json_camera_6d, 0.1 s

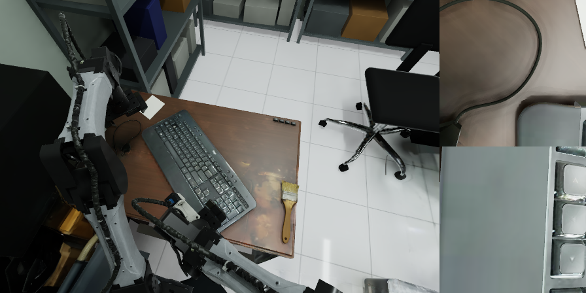R -55 203 658, -2 -8 100, 73 -68 -3, 93. L -298 -95 731, -9 29 95, 83 -51 24, 93. Camera 705, 0 -50 -87
{"right": {"position": [-0.055, 0.203, 0.658], "rotation": [-0.683, -0.727, -0.072, 0.730, -0.683, -0.034], "gripper": 0.093}, "left": {"position": [-0.298, -0.095, 0.731], "rotation": [-0.552, -0.811, 0.195, 0.829, -0.507, 0.238], "gripper": 0.093}}

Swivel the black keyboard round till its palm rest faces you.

{"right": {"position": [-0.055, 0.205, 0.663], "rotation": [-0.690, -0.720, -0.079, 0.724, -0.687, -0.059], "gripper": 0.093}, "left": {"position": [-0.297, -0.095, 0.731], "rotation": [-0.553, -0.810, 0.195, 0.828, -0.509, 0.235], "gripper": 0.092}}
